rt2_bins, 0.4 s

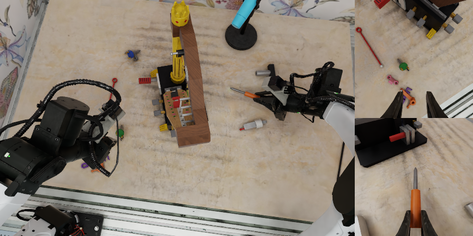R 443 -212 43, 23 81 -54, 96 -28 0, 14. L 239 190 161, 33 -27 -91, -56 -83 4, 31. Camera 159 1 764, 25 4 -97, 13 -99 -1

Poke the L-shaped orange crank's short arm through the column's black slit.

0 128 128 128 128 128 128 255 97 142 99 155 136 128 170
